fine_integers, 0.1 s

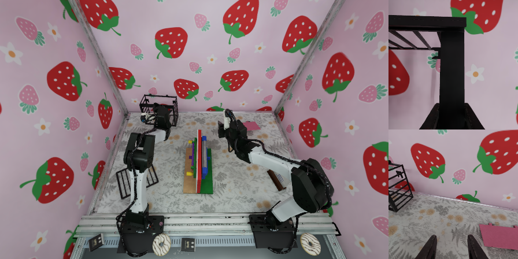R 440 -95 246, 95 20 -24, 21 -98 3, 35. L 611 293 204, 89 45 -4, 5 -1 100, 26. Camera -117 65 878, 62 -1 -78, -1 -100 0
44004,-9530,24619,-23778,-2863,-18612,3545,61064,29317,20429,9990,15700,15333,2618

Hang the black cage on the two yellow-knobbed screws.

44002,-9538,24628,-23791,-2839,-18625,3530,59833,32875,22504,9835,15432,15205,0
